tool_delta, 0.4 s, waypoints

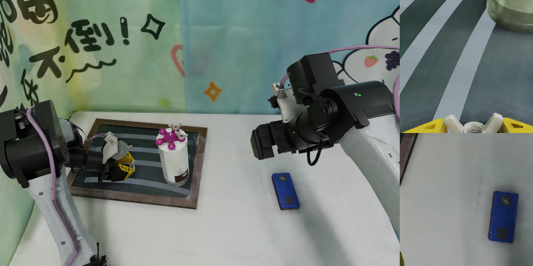R 172 465 370, -10 89 45, 97 0 23, 90. L -218 707 477, 84 52 18, 21 1 -98, 34. Camera 726, -1 76 65, 100 1 0

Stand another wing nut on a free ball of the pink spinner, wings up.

R501501500500500500499 L511505505499512499496
